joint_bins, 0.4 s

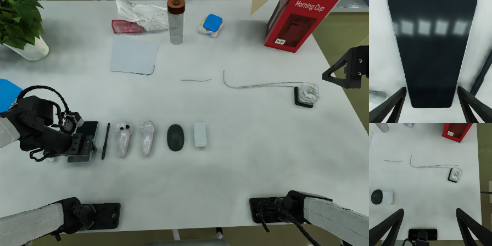R joints -12 76 99 -83 -5 -11, 278 -351 317, 51 -1 -86, 1 -100 2, 94. L joints 18 85 42 -47 1 17, 208 374 17, 1 -1 -100, 2 -100 1, 93. Camera 67 10 559, 40 -3 -91, -3 -100 1

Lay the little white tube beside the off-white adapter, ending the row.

128 128 128 128 128 128 255 138 110 138 109 123 93 251
